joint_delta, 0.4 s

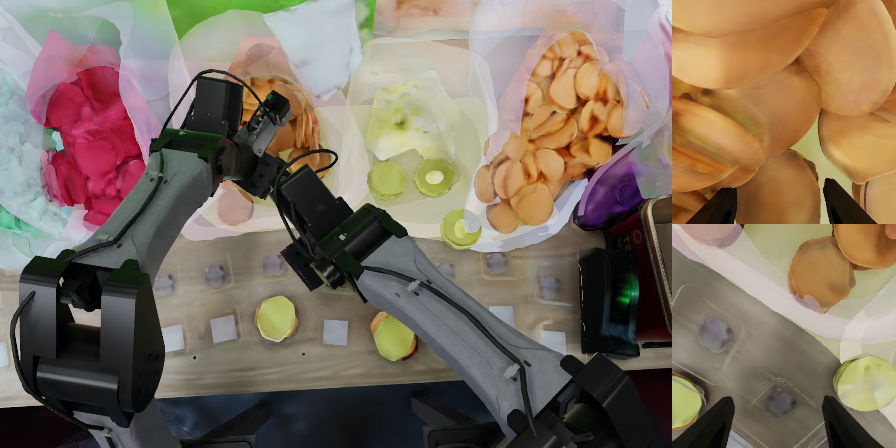R joints 38 102 74 -45 1 2, 306 12 75, 24 17 -96, 58 -81 0, 65. L joints -12 121 86 -33 11 24, 462 104 24, 32 -26 -91, -62 -78 0, 63. Camera 149 -6 761, 27 -1 -96, -5 -100 -1

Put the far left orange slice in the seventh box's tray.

R414534563444484457503 L501500500500501500501
